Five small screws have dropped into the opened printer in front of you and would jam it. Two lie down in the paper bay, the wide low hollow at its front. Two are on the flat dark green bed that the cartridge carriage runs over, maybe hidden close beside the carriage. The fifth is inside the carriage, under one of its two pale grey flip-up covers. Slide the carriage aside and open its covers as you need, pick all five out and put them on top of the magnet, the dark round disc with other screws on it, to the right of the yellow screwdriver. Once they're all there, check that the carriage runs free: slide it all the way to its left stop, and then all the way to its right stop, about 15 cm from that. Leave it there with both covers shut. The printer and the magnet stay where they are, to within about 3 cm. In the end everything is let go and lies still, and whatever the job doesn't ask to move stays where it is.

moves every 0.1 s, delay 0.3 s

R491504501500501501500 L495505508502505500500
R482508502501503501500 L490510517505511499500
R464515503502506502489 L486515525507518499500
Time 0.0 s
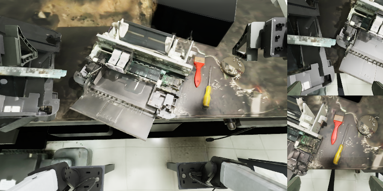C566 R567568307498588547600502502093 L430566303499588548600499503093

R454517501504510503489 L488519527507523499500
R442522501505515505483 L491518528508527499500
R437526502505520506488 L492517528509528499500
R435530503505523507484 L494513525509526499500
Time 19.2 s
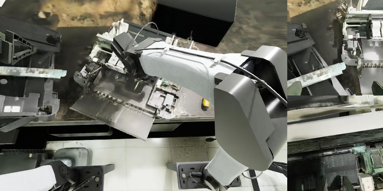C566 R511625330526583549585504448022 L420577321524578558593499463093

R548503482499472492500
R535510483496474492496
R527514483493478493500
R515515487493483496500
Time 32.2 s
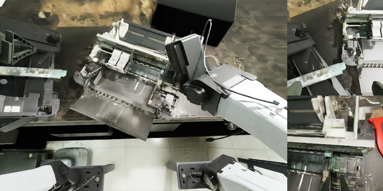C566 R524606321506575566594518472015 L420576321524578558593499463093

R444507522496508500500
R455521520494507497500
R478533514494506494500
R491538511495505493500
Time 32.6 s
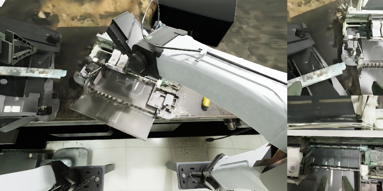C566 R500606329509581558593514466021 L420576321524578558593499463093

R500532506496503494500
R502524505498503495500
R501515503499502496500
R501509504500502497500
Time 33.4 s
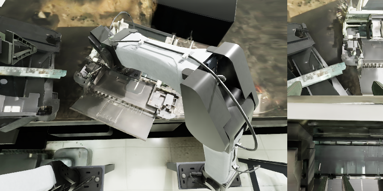C566 R494625333520587546593498463021 L420576321524578558593499463093

R503498502502502499500
R503498502502502499500
R503498502502502499500
R503498502
R503498502
R502498501
R502499501
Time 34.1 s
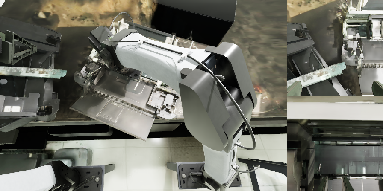C566 R494625333520587546592499462021 L420576321524578558593499463093

hold
hold
hold
hold
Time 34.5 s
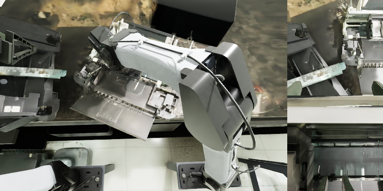C566 R495624333521586547592498461021 L420576321524578558593499463093

R492500503
R483500506
R476500509
R475503509
R476503507
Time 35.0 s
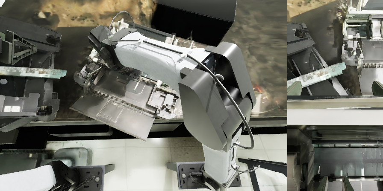C566 R493624335522586547592498460021 L420576321524578558593499463093

R475504505502499503500
R481504500
R484504499
R485504498
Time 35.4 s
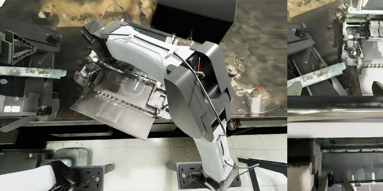C566 R490623338524585546591496460021 L420576321524578558593499463093

R486505498500498503500
R486505498500498503500
R486505497
R487505497
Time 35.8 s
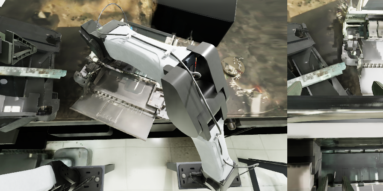C566 R489623338524585546591496459021 L420576321524578558593499463093

R490504496
R492504495
R494504495
R494504495
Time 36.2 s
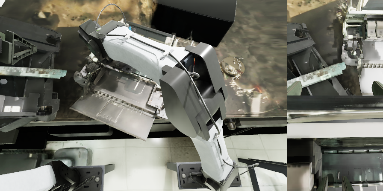C566 R488623339523585548591498459021 L420576321524578558593499463093

R496504496
R497504496
R497503496
R497503496
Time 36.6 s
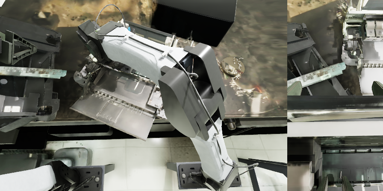C566 R487623339523584549591499459021 L420576321524578558593499463093

R497503496
R497503496
R497503496
R497503497
R498503497
R498503497
R498503497
R498503497
R498503497
R498503497
R503505497499499501500
R509506497500499502500
R513507497
R515508496499500500500
R515508496
R515508496497500498500
R515508496497500498500
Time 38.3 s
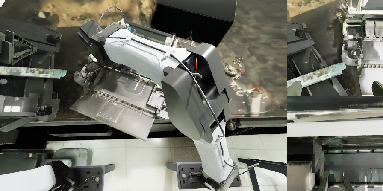C566 R486623340519584552591504460021 L420576321524578558593499463093

R515508496497500498500
R515508496496500497500
R515508496496500497500
R515507496496500497500
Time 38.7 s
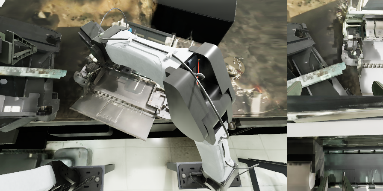C566 R486623340518583553591506460021 L420576321524578558593499463093

R515507496496500497500
R515507496496500497500
R515507496496500497500
R515507496496500497500
R515507496496500497500
R515507496496500497500
R516504496495498498500
R517501497494497499500
R518498497494497500500
R519495498494497500500
R520495498496498498500
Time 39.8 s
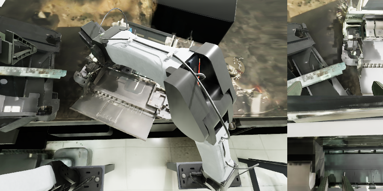C566 R486624340516584552592506461021 L420576321524578558593499463093

R520494498497498497500
R520493498499499496500
R520493498499500496500
R521493498499500496500
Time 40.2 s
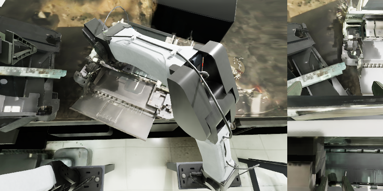C566 R486624339512587548593508463021 L420576321524578558593499463093

R521493498499500496500
R518493500500501496500
R515491505503502497500
R510486510506503499500
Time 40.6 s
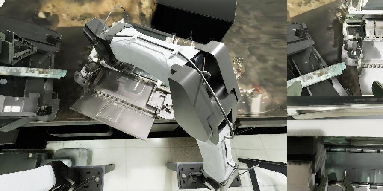C566 R487625337511588545594506465021 L420576321524578558593499463093

R509486511506503499500
R508488511506503499500
R507492509504503499500
R504496505503502499500
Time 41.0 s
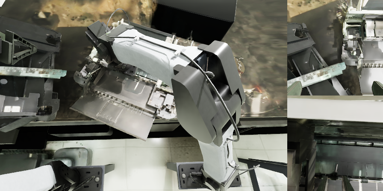C566 R488625336512589544594504466021 L420576321524578558593499463093

R501497503
R499498501
R498499500
R498499500
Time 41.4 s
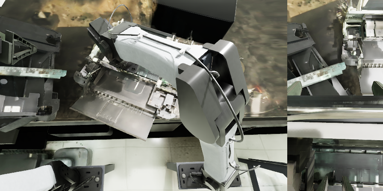C566 R490623338515587547593503465021 L420576321524578558593499463093

R498499500
R498499500
R498499500
R498499500
R498499500
R498499500
hold
R497506500499500500500
R496514500498500499500
R497517500497500498500
R497521500496500497500
R498523500496500497500
R500526499495500496500
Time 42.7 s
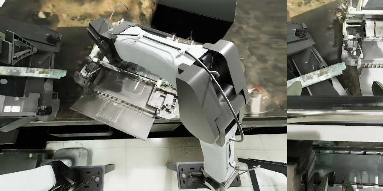C566 R490623338515587547593504464021 L420576321524578558593499463093

R501527498495500496500
R500526498495500496500
R500524498495500496500
R500522498496500497500
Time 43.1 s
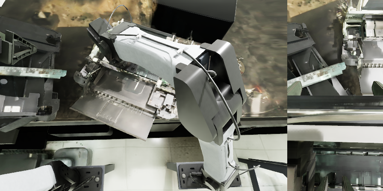C566 R490624339515587547593503464021 L420576321524578558593499463093

R500520499496500497500
R500519498496500497500
R500518499496500497500
R500519499496500497500
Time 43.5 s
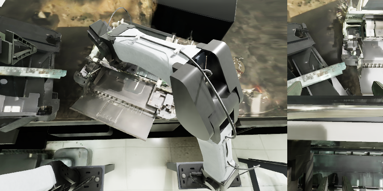C566 R490626339516587546593502464021 L420576321524578558593499463093

R501516498497500497500
R501509498
R500503499
hold
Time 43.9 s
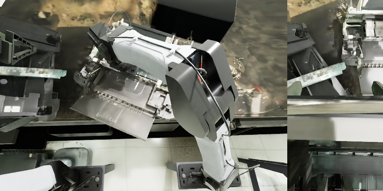C566 R490630339518588544593499464021 L420576321524578558593499463093

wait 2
R500501499499500500495
R500501498499500500495
R499501499500500500492
R499501499500500500493
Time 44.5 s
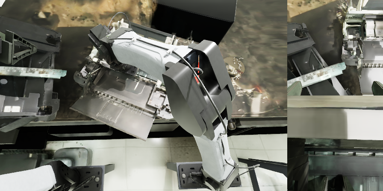C566 R490630339518588544593499464019 L420576321524578558593499463093

R500501498500500500494
R500501499500500500495
R501501499499500500495
R501501499
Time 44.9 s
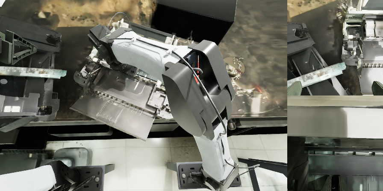C566 R490630338518588544593499464008 L420576321524578558593499463093

R499490498501500501500
R497479499504500504500
R495467497506500506500
R495454494508500507506
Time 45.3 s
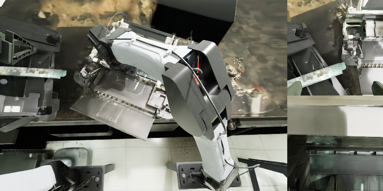C566 R490630338518588544593499464003 L420576321524578558593499463093

R495448493509500508500
R497449493509500508500
R501462494506500506500
R503474494504500503500
R504483494503500502500
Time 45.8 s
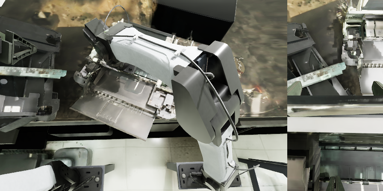C566 R487619337512586550593508464003 L420576321524578558593499463093

R503485495503500502500
R503485496503500502500
R502483497503500502500
R502483497503500502500
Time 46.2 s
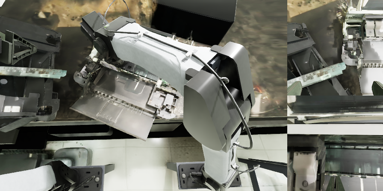C566 R487617337511586550593509464004 L420576321524578558593499463093

R502483497503500502500
R502485498503500502500
R502491499
R502498500
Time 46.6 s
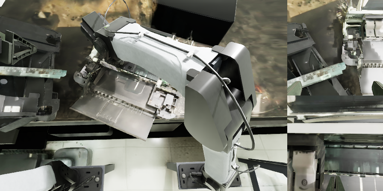C566 R487615336510585551593511465004 L420576321524578558593499463093

R501502500
R500502501
hold
hold
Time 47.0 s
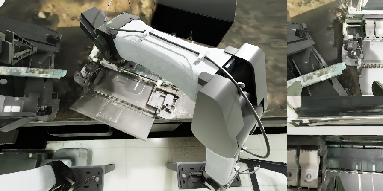C566 R488612336509585553593512465004 L420576321524578558593499463093

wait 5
R499489496502500502500
R498476492504500504500
R514464483509501506500
R531453478513501507500
R558465476513503504500
R574481478512503501500
R587501479509503496500
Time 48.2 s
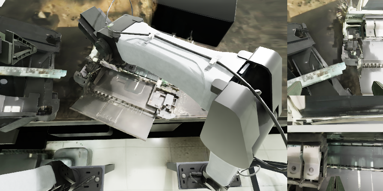C566 R490606331505581558592519466004 L420576321524578558593499463093

R591509481508503493500
R589510485508501493500 L509504502502500499500
R588510489509500493500 L518509504503500499500
R586513496504498491500 L534518504505500497500
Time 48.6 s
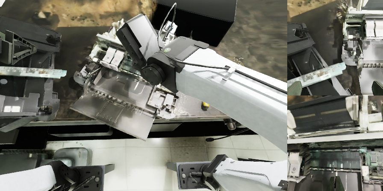C566 R516601324505571570589529464004 L420576321524578558593499463093

R581518500498494490500 L548522504506500497500
R575522511492491490500 L559528504507499496500
R570524518488487490500 L564533505507498495500
R563526528486484491500 L565538505505496494500
